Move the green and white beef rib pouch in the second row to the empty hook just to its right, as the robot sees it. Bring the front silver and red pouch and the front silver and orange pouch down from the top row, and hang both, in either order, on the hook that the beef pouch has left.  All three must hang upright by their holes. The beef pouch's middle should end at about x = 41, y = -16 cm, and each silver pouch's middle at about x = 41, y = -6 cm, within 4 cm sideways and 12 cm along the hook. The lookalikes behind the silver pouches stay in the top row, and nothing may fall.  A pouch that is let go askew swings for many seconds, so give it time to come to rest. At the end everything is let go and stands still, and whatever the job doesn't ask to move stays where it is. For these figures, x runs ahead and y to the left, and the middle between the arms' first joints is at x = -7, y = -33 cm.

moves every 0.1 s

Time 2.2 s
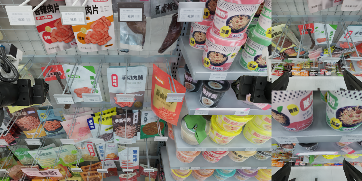C544 R581586347498556583600503500092 L424587344499556583600501501092

R486506498502496500492 L500499503504503500492
R472512496503492500492 L501499507509505499492
R462514494505490500500 L502500510512508498500
R473506495504494500500 L505501505508508498500
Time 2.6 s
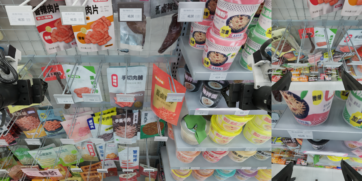C544 R573591347491554583600502509084 L423588347501550587600500500084

R475507495504495501492 L507499505509509499492
R471509496505494501492 L507497507512510499492
R464515494505492501500 L506498508513511499500
R476509495504495501500 L507500504509509499500
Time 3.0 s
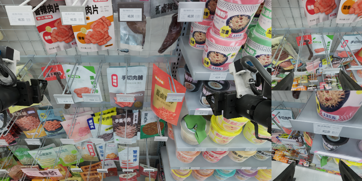C544 R562595345481550584598502521077 L423587350507539592600499493077

R477509496503496501491 L508500504509510499492
R472508496505495500491 L508497506511510499492
R465514495505492500500 L507497507513511499495
R478509496504497500500 L507500504508509498500
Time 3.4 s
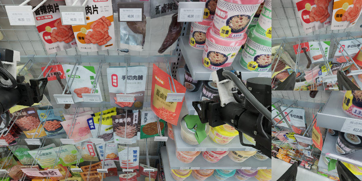C544 R549599343471546584594501533068 L424586353515526595599501485069

R480512498503499501493 L507502504506510496492
R476514499504499501493 L507499507507510497493
R471521498503497501500 L506500509508511496500
R483515499 L506504507504509496500
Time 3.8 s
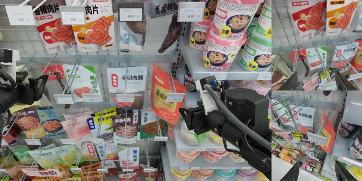C544 R540605342464543583592500539062 L425585356523516596597502477062

R484517501501501500493 L505505507502509495493
R479520503501501501493 L505502510502510496493
R472528501501500501500 L505500511502511497500
R482523501 L505501508501509497500
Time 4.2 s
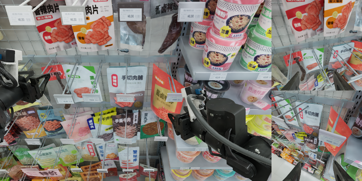C544 R532611343461541583590500543055 L426586359530514594595499470055

R483521501500502500493 L505497508503509498493
R480520503501502501493 L504492509504510498493
R473525501501500501500 L504494512503512497500
R483522500 L504493508503509498500
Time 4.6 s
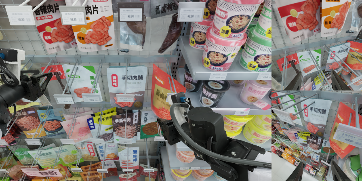C544 R523619343459540582589500545049 L426588363538512592592497462049

R483523500500501499493 L504487508505509499493
R478519502502501501493 L504483509506510500493
R472526500501500501500 L504486513505512499500
R482523499 L504487509504510499500
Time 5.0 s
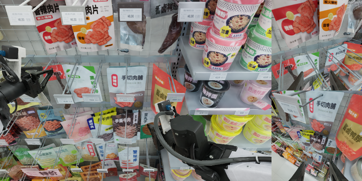C544 R514629343457540581588500547042 L427588367546509588589496454042

R482521500501501500495 L505486509505510499493
R477520502502500501495 L505484510506511499493
R471528501502498500500 L505485513505512499500
R481523500 L505489509503510499500
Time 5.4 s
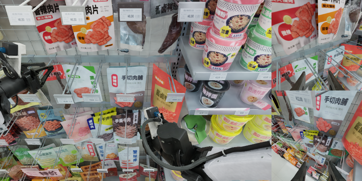C544 R505636344454538580587500550037 L427587371553505584585497447036

R480521502501499500500 L507488508504509499500
R474518505504499502500 L508486509504508500500
R467524505504497502500 L510488512503509500500
R474515504503498501500 L509489509503507500500
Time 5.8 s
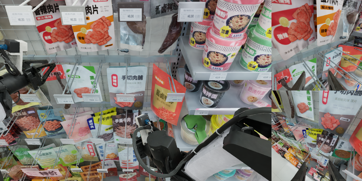C544 R498646345451536580585500552037 L428586374558503581581497442036

R471509507504498502500 L509489509503506500500
R465508509506497504500 L510489510503506500500
R459515509507496503500 L512489513502506501500
R471513505505497501500 L509490510502505501500
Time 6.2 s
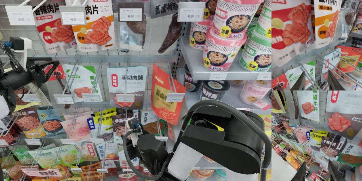C544 R490650347448531579584501554037 L431586377561502579579496439036

R474509515506497502495 L509489510503504501500
R473504526508497505495 L509490512503504501500
R471507532508495505500 L511490515502504501500
R477509537507495503500 L510490516502503501500
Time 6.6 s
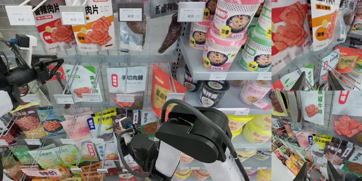C544 R482655353444525579582501557033 L434586380564502576576496436036

R478506540508495504500 L509489515503503501500
R477503541509494505500 L508491516502502501500
R482502529507495503500 L505492513
R482500528505495502500 L505490513503501501500
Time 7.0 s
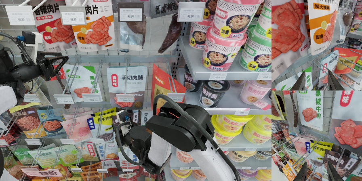C544 R477658366441517579580500560033 L437585383567502574574496433036

R479496533505495503500 L506491515
R478496541505496503500 L508491517502502501500
R485500531504497502500 L505491514
R484499529503497501500 L505490513503501501500
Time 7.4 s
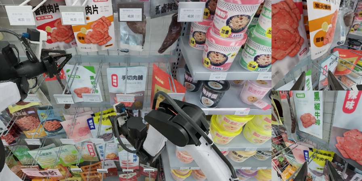C544 R472657377439513578579501561033 L440585387569502572572496431036

R481498532503496501500 L506491514502501501500
R480495538504497502500 L508492516502502501500
R486495532504498502500 L506492514
R487497526503498501500 L503493509
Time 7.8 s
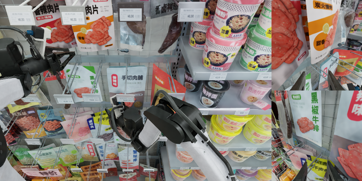C544 R467657387437510577578501563033 L442584389570502571571496430036

R487499523502498500500 L501493507
R488497523503498501500 L500492506
R492497521503499501500 L500492505
R494498518 L500493505
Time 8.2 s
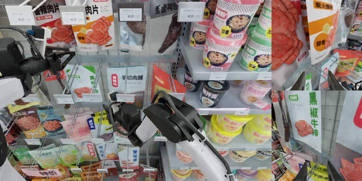C544 R464656393436509576577501564033 L442584390570502571571497430036

R494499516 L500493505
R494498514 L500495504
R495498514 L501497503
R496499514502499500500
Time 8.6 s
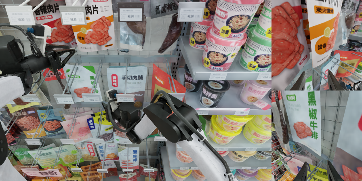C544 R462656396436509576576501564033 L442583391570501571571498430036

R496500515
R498500512
R498500509
R499499507
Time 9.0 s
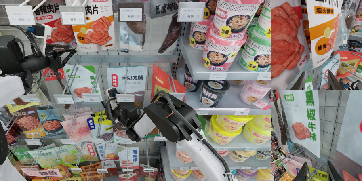C544 R462656397435509576576501565033 L442583391570501571571498430036

R499499506
R499500506
R499500506
R500500505
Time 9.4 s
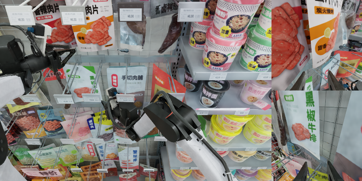C544 R461656398435508576576500565033 L442583391570501571571498430036

R501500503
hold
hold
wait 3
R492501505 L506497505
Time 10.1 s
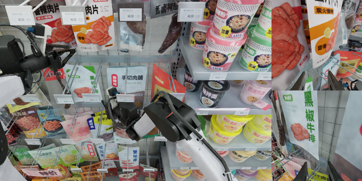C544 R461656399435508576576500565033 L442582391570501571571498430036

R484501509 L513493510
R480500513 L517493515
R480499513 L516495517
R480499514 L514499518
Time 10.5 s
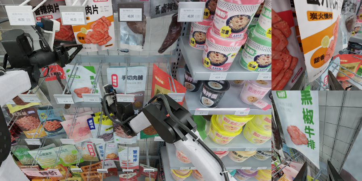C544 R456657405435509576576500565033 L449580396572501570570499428036

R481499515 L513501519
R481500514 L509500510500501500491
R482500513 L504500500500504500491
R484499504501497501500 L502499489500509500486
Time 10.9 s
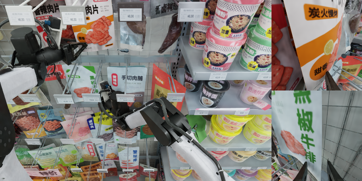C544 R451657411435509576576500565033 L452581399572502570570498428027

R486499495501493501500 L502499481500514500490
R486499486501489501489 L505499478500519500488
R485499481500486500489 L504500478500520500492
R487499482500488500495 L504501482500517500500
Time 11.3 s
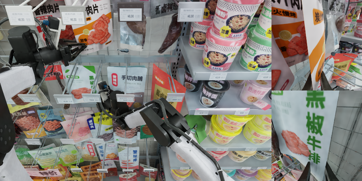C544 R447657409429508570570500571022 L455580394582501557557498418011

R490499482500488500494 L501502487500511500500
R493500482500488500494 L499501490500507500500
R495500482500488500500 L496500493500504500500
R497499486500490500500 L495499495
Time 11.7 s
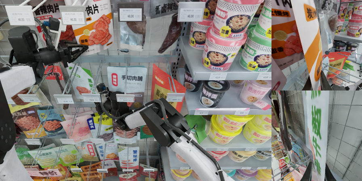C544 R444658405421508561561500579017 L456581392586501551551498414011

R499496488500491500494 L494499496
R500495488500490501494 L494500497
R500494487500489501500 L496501498
R500492488501489501500 L498500499
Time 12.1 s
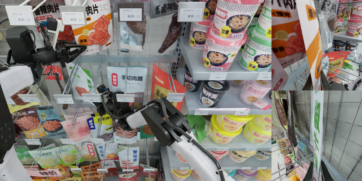C544 R444659402416508554554501584011 L455580392586501551551498414011

R500492491501492501500 L499500499
R500491493501495501500
R500492494
R500492495
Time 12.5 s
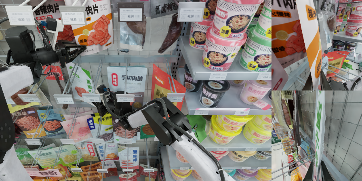C544 R444659401413508549550501587011 L454580391587501550550498413011

R501492496
R500491498
R499487500
R499485501
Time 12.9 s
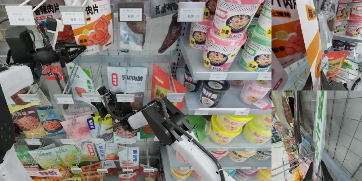C544 R444661400413509549549502587011 L454580391587501550550498413011

R499485501
R499487501
R499492501
hold
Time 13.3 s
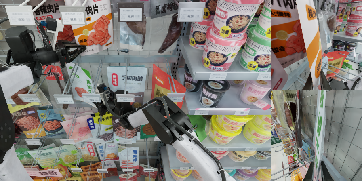C544 R444657400413507549549501587011 L454580391587501550550498413011

R500503500
R500503500
R500504500
R500503500
R500503500
R500503500
R500503500
R500503500
R500503500
R500503500
R500503500
R500503500
R500503500
R500503500500500499489 L500500500500500500490
R500503500500500499489 L500500500500500500490
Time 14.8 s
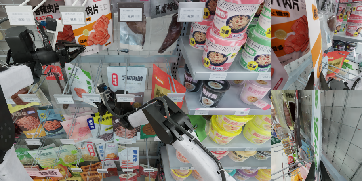C544 R444657401413507549549501587006 L454580391586501550550498414006

R499502499500500500494 L501500500500500500494
R499501498
R499501498
hold
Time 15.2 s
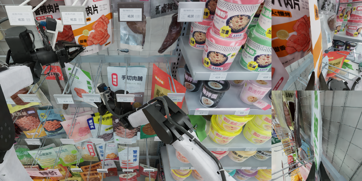C544 R444657401413507549550501587005 L454580391586501550550498414005

R501499496 L501498496501502500496
R502497493 L500496493500504500496
R504496486500496500497 L499496484500509500496
R505494480499492499497 L498495476501514500496
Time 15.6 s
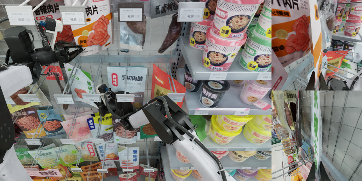C544 R446657399413507549549500587004 L454580390588501548548497412004

R504494469499485499497 L498495467501514500496
R504494461499479499497 L500496462501512500496
R503494456500475499497 L501496458501508500497
R504493454500473500497 L502496456501505500497
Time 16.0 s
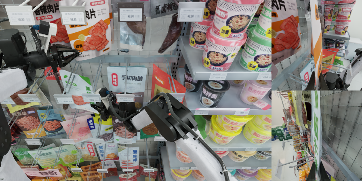C544 R446656388406507533533502594004 L453580381592501540540498408004

R504493454501474500497 L502496460500503500497
R504493454501476500497 L502498464
R503493458501483500497 L502502472
R503492462501489500497 L502505477
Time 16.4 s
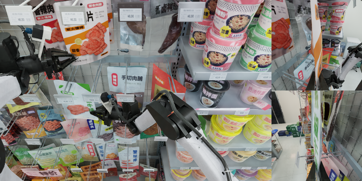C544 R448656378401507515515502599004 L453579373592500539539498408004

R502492471501494500497 L501504484
R500491475500496500497 L501503488
R498491477501496500497 L501503490
R497490479501497500497 L501503491
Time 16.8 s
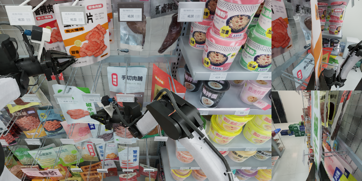C544 R449655372401508512513502599004 L453579371592500539539498408004

R497489481 L501502491500501500514
R496487481 L501501493500501500513
R496487482 L495500493500498500511
R496487482 L487502493499495499500
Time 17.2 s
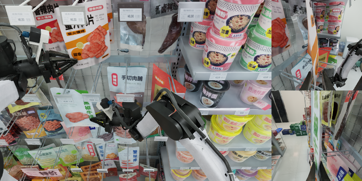C544 R450655368401508511512502599004 L452579368592500539539499408017

R496487483 L482502493499494499500
R496488481 L482502493498493499500
R495488483501497502497 L482502493497493498500
R495488484501496502497 L482501493498493499500
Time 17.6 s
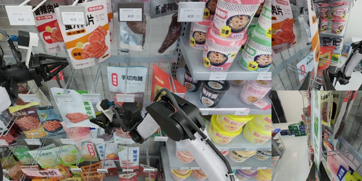C544 R450655367401509514514503599004 L445579366588500547547501412017

R495489485502496501497 L484503487496489501506
R495489486502496501497 L487506481494485502506
R495489486502495501497 L487500479505481512505
R495489486502495501497 L485497480509479517500
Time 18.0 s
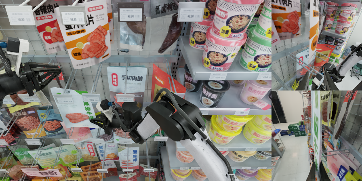C544 R450654366401509514514503599004 L441580357581505559559488420024

R495489487502495501497 L483505482504478515500
R495492490502496501497 L482511483500477513500
R497496495 L487515486496477512500
R501497504 L492518487493478511500
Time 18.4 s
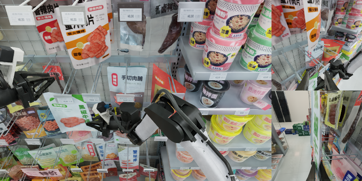C544 R447653360401508507507501600004 L439582348566514574575496434025

R504497510499504501497 L495521488490478510500
R504497511499504501497 L495523489488478509500
R503497509499504501497 L496524489487478509500
R501497507 L497524489486478508500
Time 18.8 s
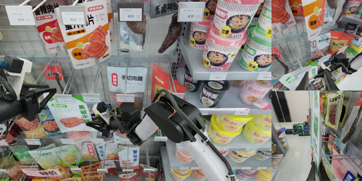C544 R447653360401507507507501600004 L441586341548527583587499450025

R501498506 L496525488485477506500
R501498505 L494523489485476505500
R501499504 L490520495488480503500
R501499503 L488518498489479502500
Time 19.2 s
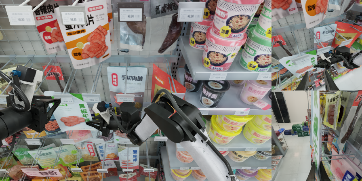C544 R447652361401507509509501600004 L443591335533538586593501463025

R501499503 L490518498489480501500
L492517497489480501500
L489512500492482500500
L487510501493483500500
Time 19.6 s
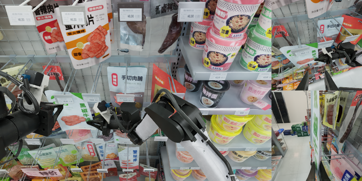C544 R448652362401507509510502600004 L444595333523546586596500474025

L489509500494484500500
L493509498494485500500
L493507498495485501500
L492506498495484501500
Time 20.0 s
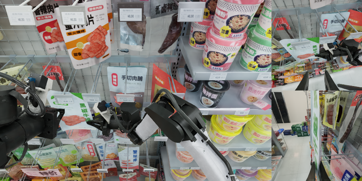C544 R448652362401507509510502600004 L445598331517551584598500480025

L490503500497486500500
L489499503499488500500
L490497504500491500500
L494497503500494500500
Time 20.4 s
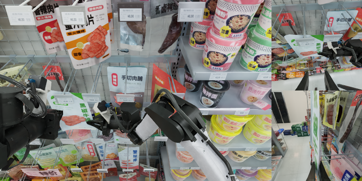C544 R448652362401507509510502600004 L443599331509554584599500489025

L496497503500496500500
L497497503500497500500
L499497503
L500497503
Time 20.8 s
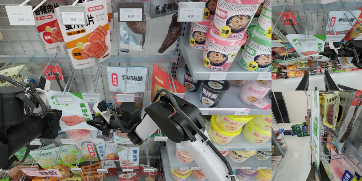C544 R448652362401507509510502600004 L443600331507554584600500491025

L500496502
L499495501
L500495500
L500497500
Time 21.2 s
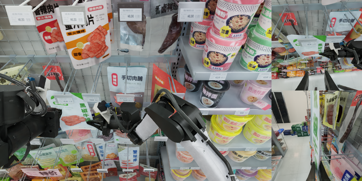C544 R448652362401507509510502600004 L442599331507554584600500492025

hold
hold
hold
R504503500
R507506500
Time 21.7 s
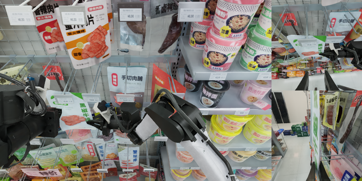C544 R448652362401507509510501600004 L442599331507554584600500492025

R515508500
R521511500
R522511500
R519510499
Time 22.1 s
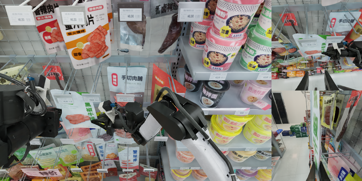C544 R453653364401505511511500599004 L442599331507554584600500492025

R516508495498498498497
R514506493499498498497
R513504493
R513504494
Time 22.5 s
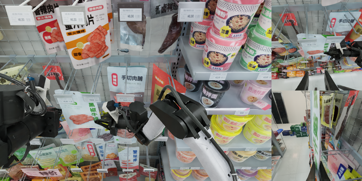C544 R456653364401506511511501599004 L442599331507554584600500492025

R513505494
R512506494
R509507494
R507506494
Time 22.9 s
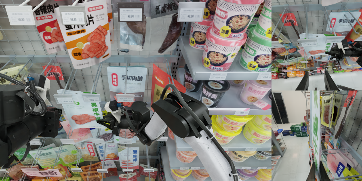C544 R458653364401505511511500599004 L442599331507554584600500492025

R505506494
R505506494
R505506494
R505506494
R504505496
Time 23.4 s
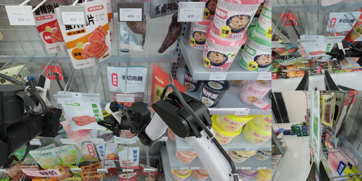C544 R459654362401507510510501599004 L442599331507554584600500492025

R502503498
hold
hold
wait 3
R511498499
